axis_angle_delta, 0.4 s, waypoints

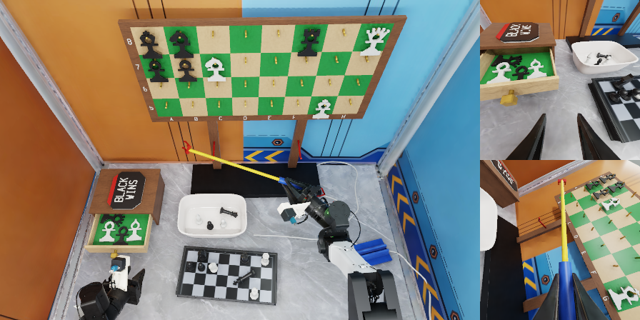R 522 -148 254, 69 71 11, 18 -32 93, 18. L 291 317 107, 85 -19 -49, -18 -98 5, 45. Camera 4 -18 1129, 57 1 -82, 1 -100 -1

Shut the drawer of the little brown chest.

right position: 3.6 3.4 -1.7; rotation: -0.66 -0.59 0.46 14.8; gripper: 0.0
left position: 1.6 6.7 -0.5; rotation: 0.21 -0.59 0.78 11.4; gripper: 5.0
